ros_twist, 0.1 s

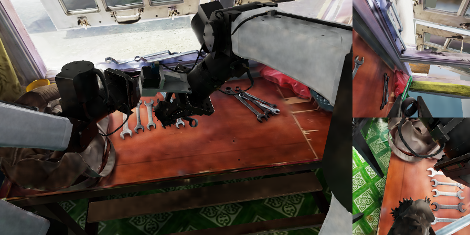R 285 47 172, -10 65 -76, 92 35 18, 23. L 399 136 166, 90 -39 -19, 19 -5 98, 20. Camera -63 -49 558, 65 15 -75, 16 -99 -6

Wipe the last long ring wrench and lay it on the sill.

right_twist: {linear: {x: 0.080, y: 0.060, z: -0.009}, angular: {x: -0.04, y: 0.01, z: 0.00}}
right_gripper: {position: 0.000}
left_twist: {linear: {x: 0.002, y: 0.005, z: -0.001}, angular: {x: 0.00, y: 0.00, z: 0.00}}
left_gripper: {position: 0.000}
